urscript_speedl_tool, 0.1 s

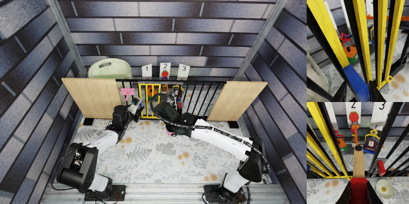R 93 612 479, 4 46 89, 100 0 -4, 23. L -70 687 540, 51 21 83, 81 19 -55, 34. Camera 886, 1 77 64, 100 -1 0

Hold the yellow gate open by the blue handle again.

speedl(in_tool([-0.131, 0.005, -0.087, -0.04, 0.00, 0.02]), a=5) # right
rq_move(255) # right
speedl(in_tool([0.000, 0.000, 0.000, 0.00, 0.00, 0.00]), a=5) # left
rq_move(165) # left
